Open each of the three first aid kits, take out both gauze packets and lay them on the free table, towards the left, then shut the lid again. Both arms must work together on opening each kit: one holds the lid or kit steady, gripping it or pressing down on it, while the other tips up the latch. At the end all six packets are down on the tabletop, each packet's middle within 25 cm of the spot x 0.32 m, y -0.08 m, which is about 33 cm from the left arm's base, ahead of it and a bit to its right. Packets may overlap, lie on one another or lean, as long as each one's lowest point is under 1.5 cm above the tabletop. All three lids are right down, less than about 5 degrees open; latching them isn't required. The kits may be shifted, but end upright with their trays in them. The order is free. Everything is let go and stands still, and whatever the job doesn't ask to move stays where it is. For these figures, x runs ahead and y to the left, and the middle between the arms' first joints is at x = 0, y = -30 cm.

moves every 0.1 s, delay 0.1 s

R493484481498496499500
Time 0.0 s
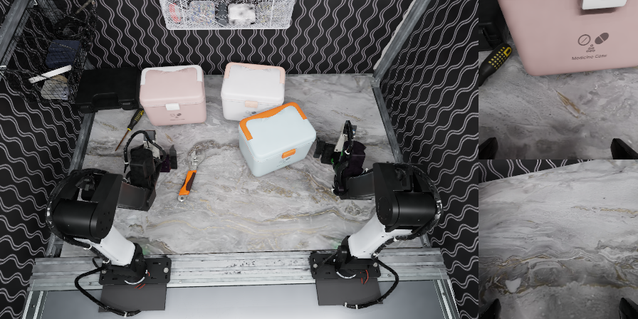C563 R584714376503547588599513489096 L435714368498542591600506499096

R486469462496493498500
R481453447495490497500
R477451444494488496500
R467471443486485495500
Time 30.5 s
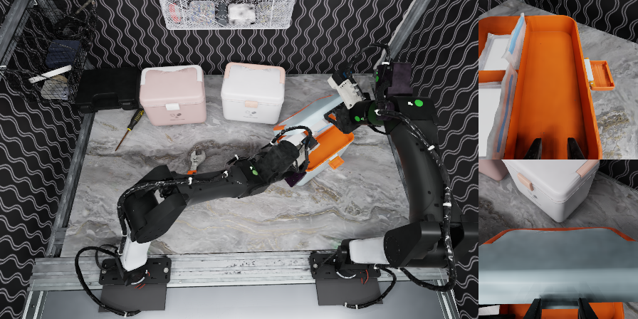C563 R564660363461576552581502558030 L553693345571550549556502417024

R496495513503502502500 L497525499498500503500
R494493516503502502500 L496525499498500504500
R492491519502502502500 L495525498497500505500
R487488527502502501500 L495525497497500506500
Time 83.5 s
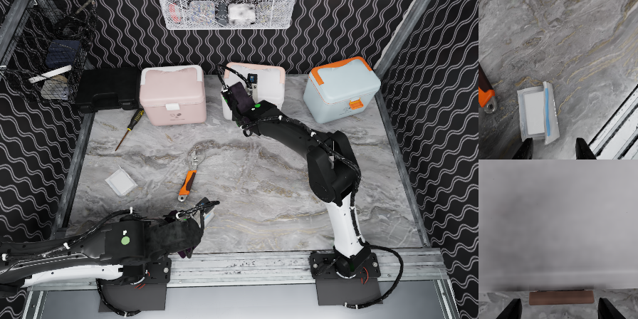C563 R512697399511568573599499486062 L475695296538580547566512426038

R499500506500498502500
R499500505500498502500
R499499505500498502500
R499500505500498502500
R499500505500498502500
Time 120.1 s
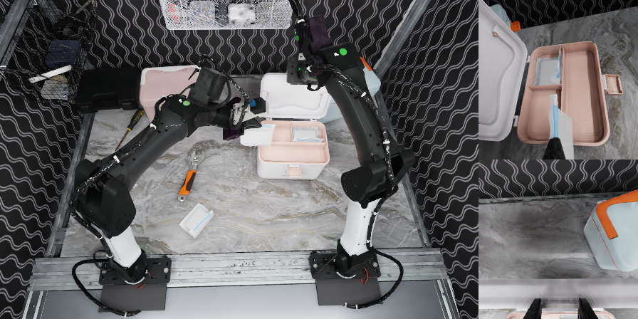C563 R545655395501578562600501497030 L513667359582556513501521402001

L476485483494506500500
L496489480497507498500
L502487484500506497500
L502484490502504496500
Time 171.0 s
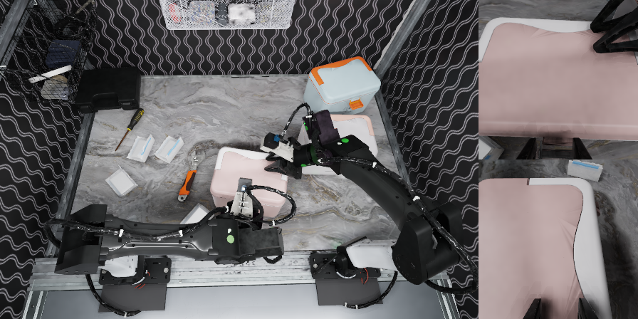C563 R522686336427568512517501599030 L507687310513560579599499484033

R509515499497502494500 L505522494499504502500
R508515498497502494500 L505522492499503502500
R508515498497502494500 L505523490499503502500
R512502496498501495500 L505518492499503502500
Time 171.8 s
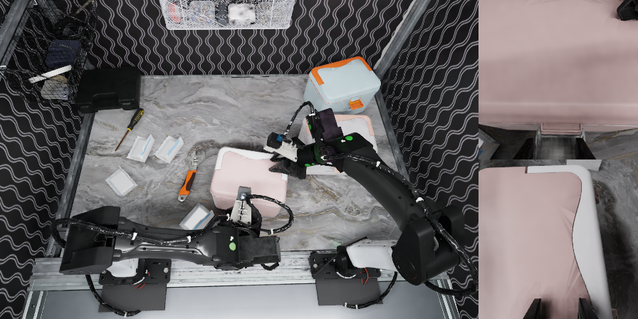C563 R527686335431572511519503598030 L506695308513560579599500484040

R526462479506497509500 L506495502499503501511
R530466472507496512495 L506495502499503501506
R529472465507495514495 L506494502
R529478460506493515495 L507494501
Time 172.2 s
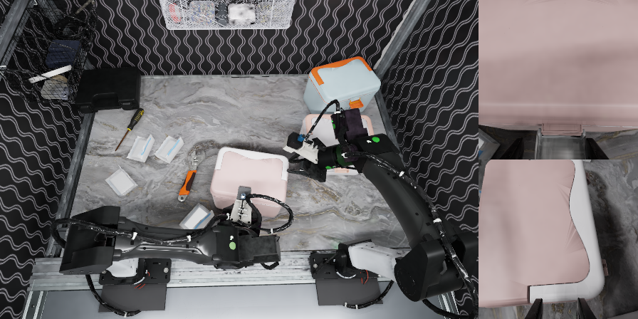C563 R539680331432572515524502597027 L506696309513561579599501484054

R528480460506492516500 L507494501
R521479465506492516500 L507494500
R513479468507491515500 L507494501
R505479473507491514500 L507494500
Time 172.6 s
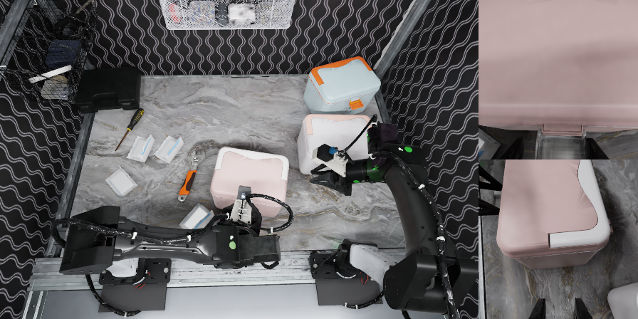C563 R553679322427566516525504597024 L506696309513561578599501483054

R502480479507493512500 L507494500
R499481486507495511500 L507494501
R497482490507496510500 L507494501
R495483495506497509500 L507494501
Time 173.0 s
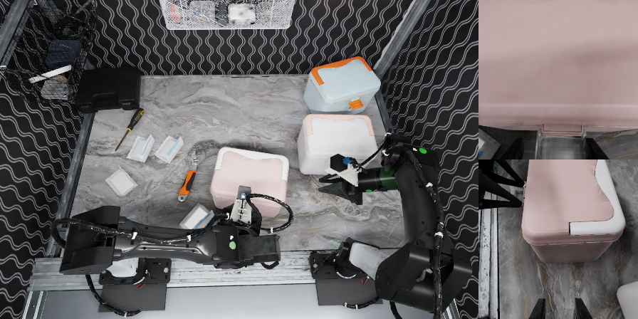C563 R557678316423562513519503598024 L506696309513561578599501483054

R494484498505499508500 L507494501
R493484500505500508500 L507494500
R494484502505501507500 L506494500
R494484502505501507500 L504496500
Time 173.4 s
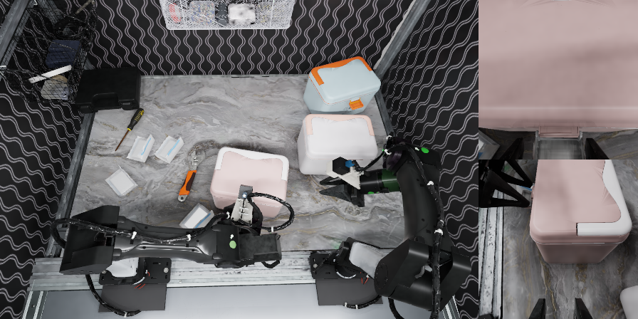C563 R557678315422561511516503599024 L507695309513561578598501482054

R494484503505502507500 L503498500
R494484503505502507500 L503498500
R494484503504502507500 L503497500
R494484503504502507500 L502497500
R494484503504502507500 L502497500
R494484503505502507500 L502497500
R494484503505502507500 L502498500
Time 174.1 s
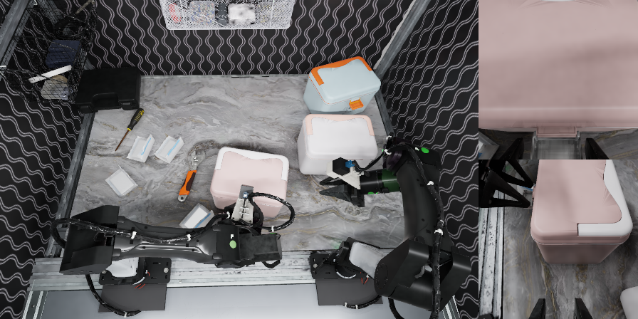C563 R557678314421561511516503599024 L507695309514561578598501482054

R495486503505502506500 L502498500
R496487503504502506500 L502497500
R496487503504502505500 L502497500
R496487503504501505500 L502497500
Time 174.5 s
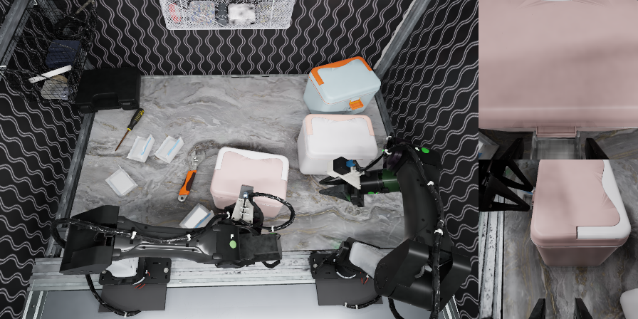C563 R556677315421560511516503599024 L507695309514561578598502481054

R496488503504501505500 L502498500
R496488503504501505500 L502497500
R496488503504501505500 L502498500
R496488503504502505500 L502498500
R496488503504502505500 L501498500
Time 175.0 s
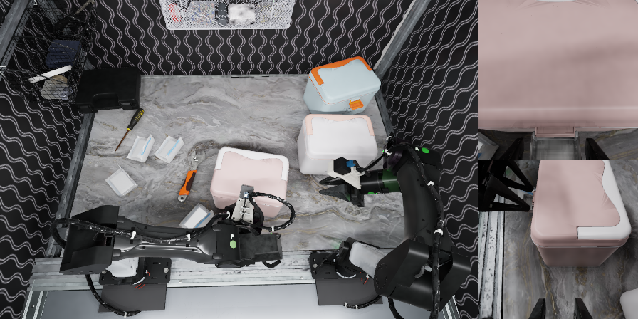C563 R556677314420560511516503599024 L508694309514561578598501481054

R496488503504502505500 L501498500
R496488503504502505500 L501498500
R496488503504502505500 L501498500
R496488503504502505500 L501498500
R497489502504501504500
R498492502503501503500
R499494501
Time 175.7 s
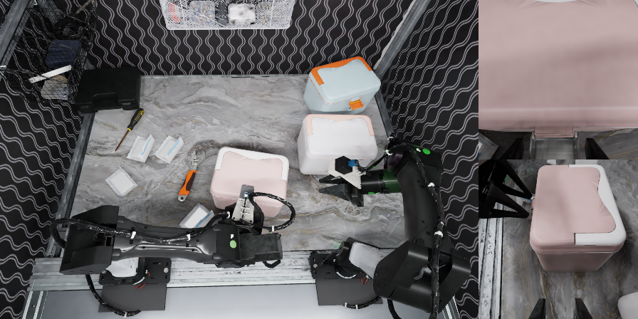C563 R556675315419556513517501598024 L508694309514561578598501481054

R499496501
R499497501
R500497501
R500497501
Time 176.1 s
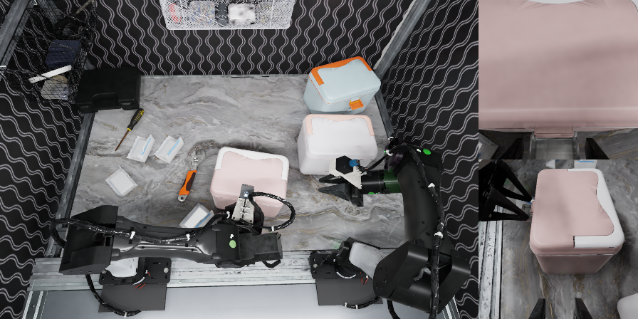C563 R555675315418555514518501598024 L508694309515561578598501481054

R500498501
R500498501 L499500502500499500493
R500498501 L499500504501498500493
R500498501 L499500506
R500498501 L500500507
R500498501 L501501507
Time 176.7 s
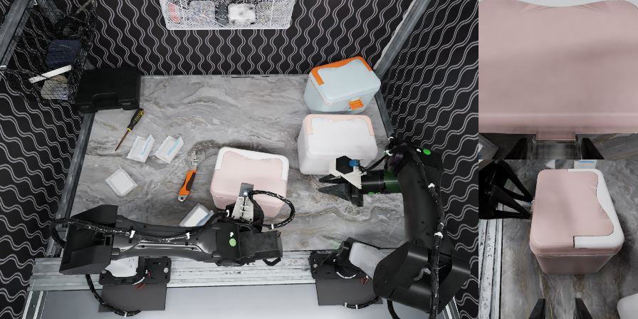C563 R555675315418555514518501598024 L507694310514561578598501482048

R500498501 L501501506
R500498501 L501501503
R500498501 L501502502
L501502501
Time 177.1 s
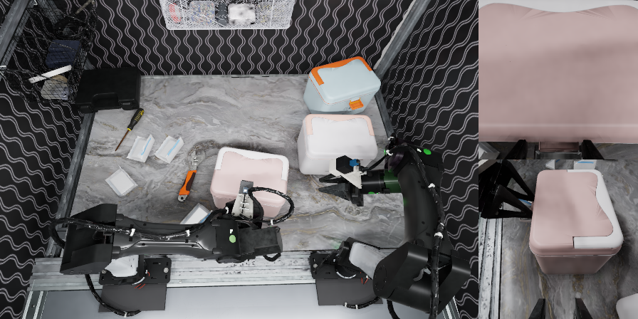C563 R555674315418555515518500598024 L507694311513561578598501483048

L501502501
L501502501
L501502501
L501502501
L501502501
L500502501
L500502501
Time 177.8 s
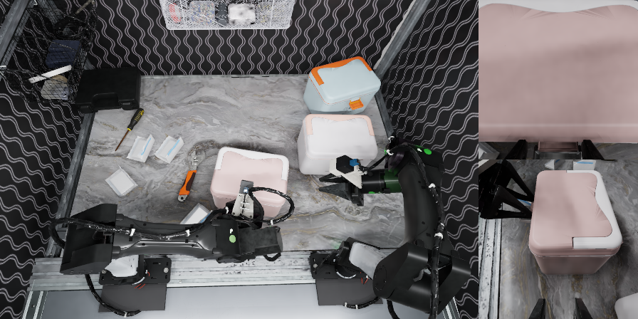C563 R555674315418555515518500598024 L507693311513561578598501482048

L500502500
L500502500
L500502500
L500502500
L500502500
L500502500
L500502500
L500502500
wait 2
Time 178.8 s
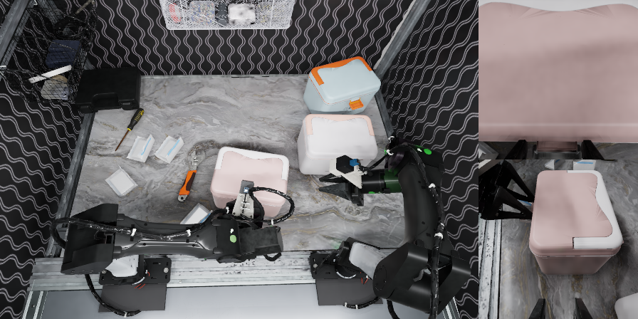C563 R555674315418555515518500598024 L508694312513561578598501482048

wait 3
L500500500
L500500500500500500495
L500501500500500500495
L500500500500500500494
L500500500500500500494
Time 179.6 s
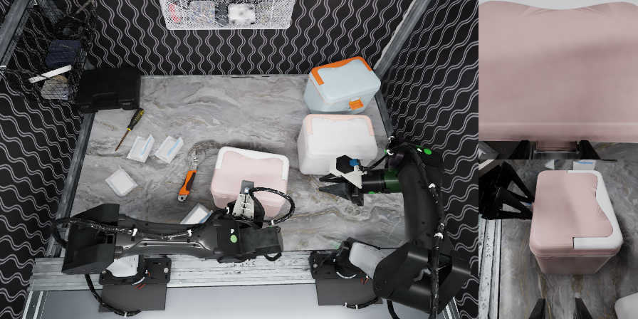C563 R555674315418555515518500598024 L508694312513561578598502482043

L500500500500500500494
L500500500500500500494
L500500500500500500494
L500500500500500500494
